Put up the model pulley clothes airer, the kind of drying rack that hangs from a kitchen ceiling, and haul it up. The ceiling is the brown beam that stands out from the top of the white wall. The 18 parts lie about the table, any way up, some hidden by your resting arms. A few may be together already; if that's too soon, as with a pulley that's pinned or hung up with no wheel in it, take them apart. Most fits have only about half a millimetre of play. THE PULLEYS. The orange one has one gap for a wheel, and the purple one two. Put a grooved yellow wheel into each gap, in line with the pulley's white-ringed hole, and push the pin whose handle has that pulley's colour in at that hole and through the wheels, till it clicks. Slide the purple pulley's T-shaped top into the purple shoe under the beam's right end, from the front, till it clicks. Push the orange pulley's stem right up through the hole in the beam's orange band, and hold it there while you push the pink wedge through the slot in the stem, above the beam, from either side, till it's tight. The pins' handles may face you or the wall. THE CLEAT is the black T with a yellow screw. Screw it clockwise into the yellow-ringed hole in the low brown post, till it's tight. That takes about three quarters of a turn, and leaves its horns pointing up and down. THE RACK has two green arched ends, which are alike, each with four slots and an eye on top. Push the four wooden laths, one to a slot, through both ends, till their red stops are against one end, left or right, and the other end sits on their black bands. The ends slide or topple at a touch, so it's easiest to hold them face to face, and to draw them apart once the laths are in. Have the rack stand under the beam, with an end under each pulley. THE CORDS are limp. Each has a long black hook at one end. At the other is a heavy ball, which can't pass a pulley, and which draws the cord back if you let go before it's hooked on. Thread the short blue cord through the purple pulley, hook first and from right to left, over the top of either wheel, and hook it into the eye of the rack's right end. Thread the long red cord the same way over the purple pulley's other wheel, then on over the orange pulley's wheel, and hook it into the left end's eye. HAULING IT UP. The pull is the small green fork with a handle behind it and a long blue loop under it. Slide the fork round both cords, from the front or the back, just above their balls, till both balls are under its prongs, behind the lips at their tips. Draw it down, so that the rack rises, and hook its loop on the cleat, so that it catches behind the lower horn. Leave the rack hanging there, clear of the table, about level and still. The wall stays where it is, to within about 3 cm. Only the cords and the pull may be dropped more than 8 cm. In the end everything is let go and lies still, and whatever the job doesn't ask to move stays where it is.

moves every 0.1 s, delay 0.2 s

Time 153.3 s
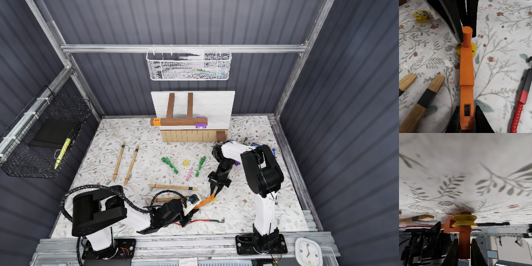C551 R517716327468577445587501451013 L499724318571558540549500413015

R500501500500500500514 L500500500500500500513
R499498501
R499497501
R500496501
R500496501 L499499500
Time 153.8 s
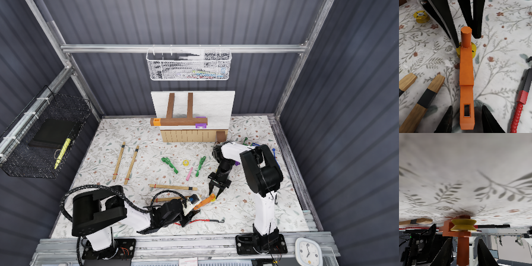C551 R517718327468577445587501450028 L499724318571558540549500413031

R500495501 L499499499
R499491500 L496497497
R499488500 L493495495
R499480499 L488490492
R498472498 L484487491
R498474499 L483486490
R499480498 L482490489
R499487497 L481492488499499503500
R499490497 L479494488498498503500
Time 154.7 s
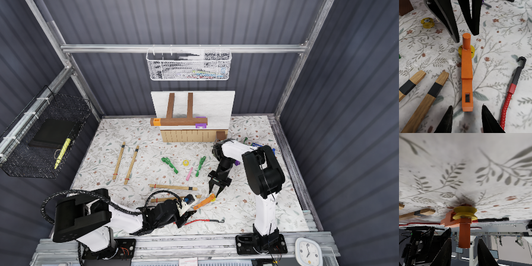C551 R517714328467577446587502450028 L495718316573556540549499413031

R499491498 L478493488498498504500
R499491498 L477494489498498504500
R499491499 L479497495498498507500
R498493500 L480500501497498509500
R498482499 L483503509497497512500
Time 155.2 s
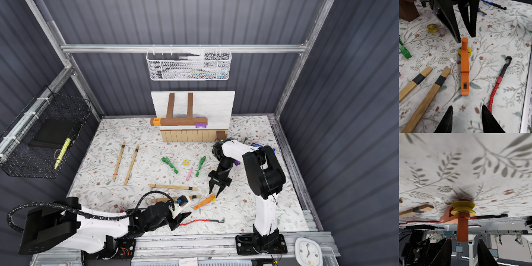C551 R517712327468577445587501451028 L489710312574554540549498413031

R498471497 L487500514497497512500
R496467493505490503507 L490494517497498512500
R495469490509480506507 L490493517496499512500
R496483487512470508500 L488493517495500513500
R498496489515465508500 L486494517495501514500
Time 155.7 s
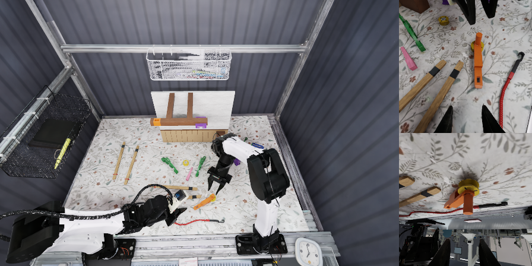C551 R514701326468579448590507456035 L485709318565563543554501416031

R500505492516463509500 L486495518494500515500
R499509496518461510500 L486495520494499516500
R499510499518460510500 L482496519493497516500
R498512501519460511500 L476498518491496516500
R497513503519459511500 L469498514490494514500
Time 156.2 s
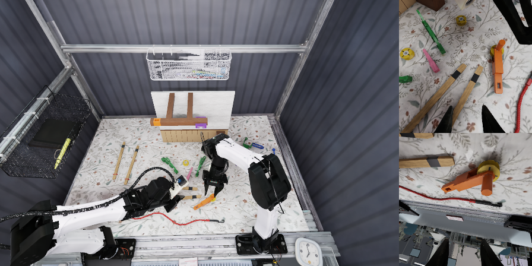C551 R512699320482585450598521500035 L482702329554572543558505419031

R496514504519459511500 L466497511490492512500
R495514504518458510500 L463496505490491510500
R494514505518458510500 L462494501490490508500
R493513505517458510500 L461490498491489505500
R493512506517458510500 L461487496492488503500
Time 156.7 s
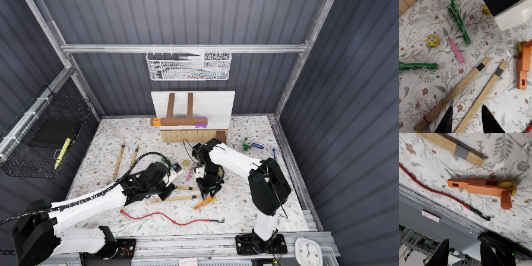C551 R509700318493591460582529550035 L470700336539582542568505427031

R492511506517458509500 L462487492492486501500
R491511507517457509500 L462488490492485500500
R490510507517457508500 L462489489492485500500
R489510507516457508500 L461488491492485500500
R488508507516457507500 L462488492492484500500
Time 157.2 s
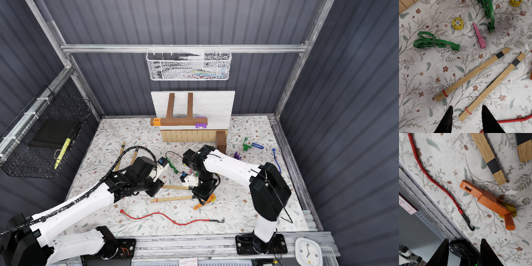C551 R506702316500596473543525587035 L456694336532584543580501440031

R487508507516457507500 L462488492493485499500
R486507507516457506500 L463488491493485499500
R486508507516457506500 L463488490492485499500
R485511508517457505500 L464488490492486499500
R484514508517458505500 L465489490492486499500
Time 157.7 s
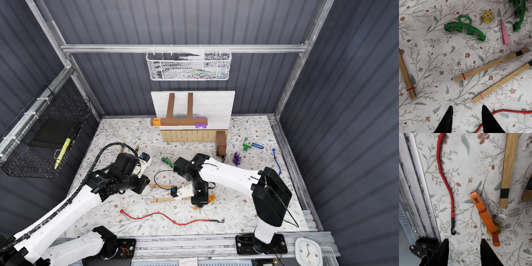C551 R502702314503599487492513599035 L441689337523586545591497458031

R486525509514466504500 L469491489493488499500
R487535511512474504500 L474492489493490499500
R490538513509484503500 L485494489494495499500
R490536514508491503500 L493497490495498499500
R489526514506495503500 L499499491496501499500
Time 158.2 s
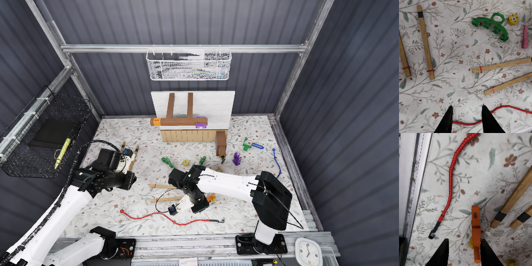C551 R500709313503600498454503589035 L429686337517588545597494476031

R491520512505496502500 L500499492497501500500
R493514510504497501500 L499498494
R496513509504498500500 L499498494
R497513508504499500500 L500498495
R498513507503499499500 L500499497
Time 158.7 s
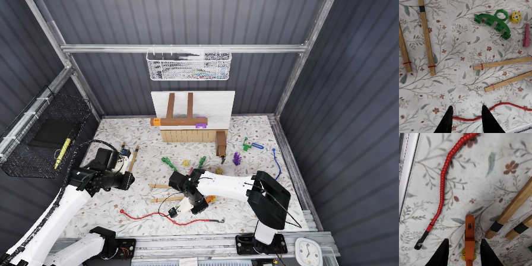C551 R498713314499600501451499587035 L429686335517589542597493476031

R498511506 L500499498
R498507505
R499503503
hold
hold
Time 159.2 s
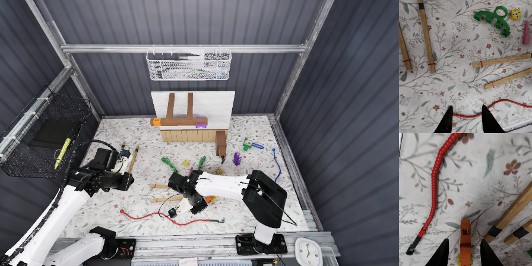C551 R497716316500600504450497587035 L428685334517589541597493476031

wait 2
R502503500498500500500
R503507501496501500500
R502511500496501500500
R501513500496501501500
R499512498496500501500
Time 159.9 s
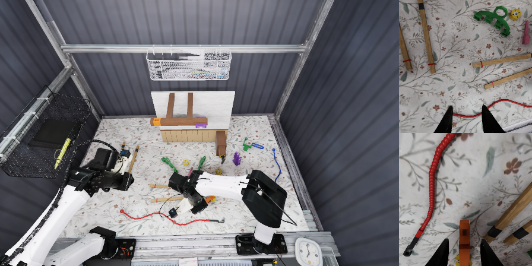C551 R498717317501600503450498587035 L428685334517589541597493476031

R497511497497500502500
R496510498497500502500
R497510498
R497507498
R497506498
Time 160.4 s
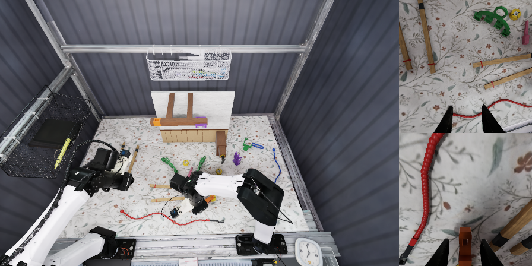C551 R499722317501600502450499587035 L428685334517589541597493476031

R498506498
R498505497
R499504497
R499503497
R499502497
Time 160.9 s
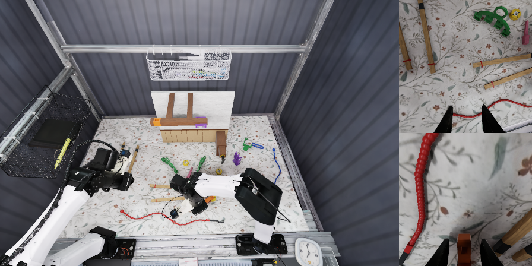C551 R498723317501600502450499587035 L428685334517589541597493476031

R499502497
R499501497
R499501498
hold
hold
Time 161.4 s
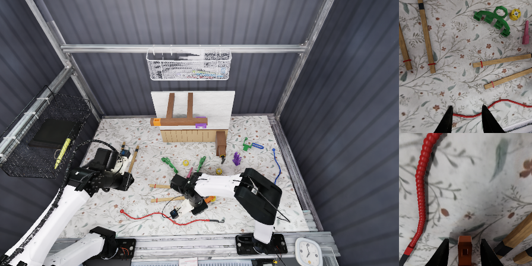C551 R498723316500600501450499587035 L428685334517589541597493476031

hold
hold
hold
R500500500501500500465
R500500501501500500465
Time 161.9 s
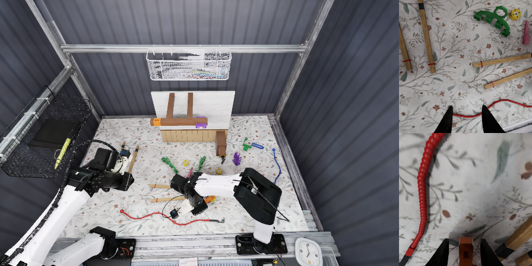C551 R498724316500600499450500587035 L428685334517589541597493476031

R500500501501500500485
R500500500501500500485
R500500500500500500485
R500487500 L515504502496500494514
R500474500 L530508504491500489514
R494455503502494507490 L553515507484500481507
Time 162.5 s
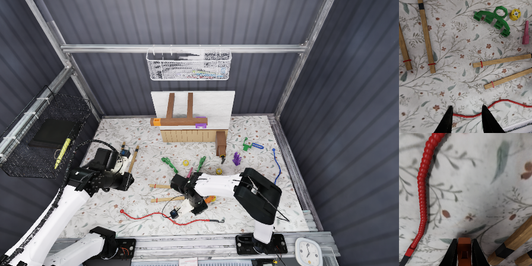C551 R498724316500600499450500587016 L429685334518589541597492476037

R487438506505489515490 L568518509479499475500
R482435508508483523490 L577520510475497470500
R481440509510479527490 L580517511475495468500
R480451509512476527490 L582516511475495467500
R479459509514474528490 L582516510476496468500
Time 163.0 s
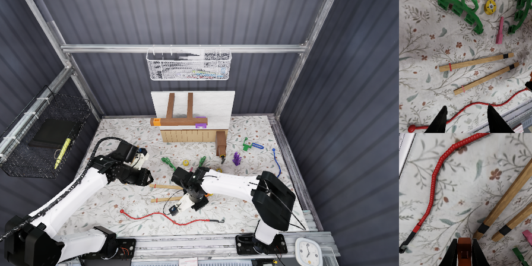C551 R495707318483599504441487580016 L452694338540590518591463480044

R475464509513473530490 L572518505480497473500
R469464510513473532490 L562518502484497479500
R465464511514472534490 L546516500490498486500
R464465511515472536490 L533518498493498491500
R468481509516474534490 L518514496494498495500
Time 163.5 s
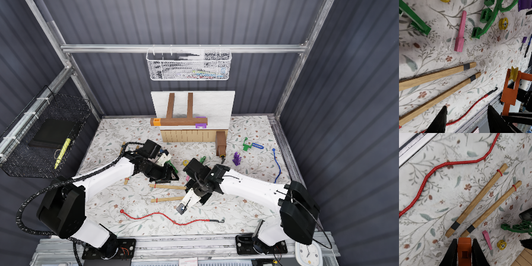C551 R490698322453588506430459558016 L477702341563577501577437493044

R472494507516477532490 L508512494494498497500
R476506504514483525490 L503509493494499498500
R478510505511488519490 L501510491494500499500
R478506508509493515490 L500511490494500500500
R481504510508496513490 L499512489494500501500
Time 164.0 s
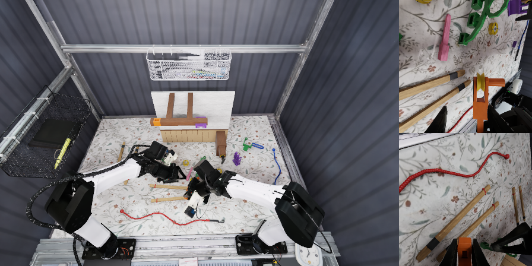C551 R486705322434575500431439539016 L482703343567574503574433495044

R484494509507498511490 L499510491494500501500
R486488509506498510490 L500506494496501500500
R487484508505498509490 L500502496
R489485506504498508490 L500501497
R490486505504499507490
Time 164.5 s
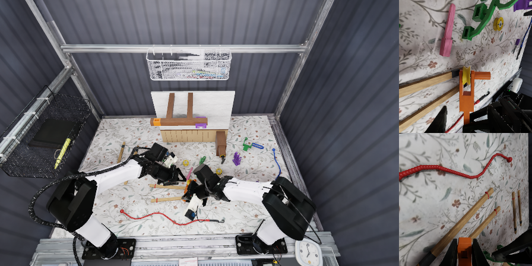C551 R484711323429571501433433534015 L482705341567574499574433498044

R491487505503499507490
R492489504503499506490
R494491503502499504490
R497494502
R498496501
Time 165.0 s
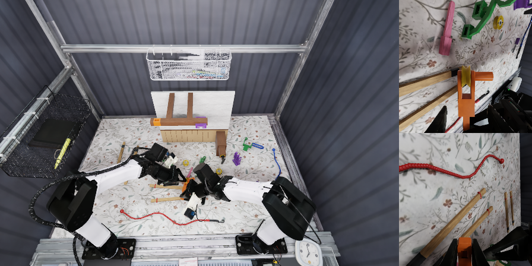C551 R482709324426568501436430532015 L482705340567574498574433498044

R499497501
R499497501
R499497501
R499497501
R499497501
R499498501
R499497501
R500498501
R500498501
R500498501
R500498501
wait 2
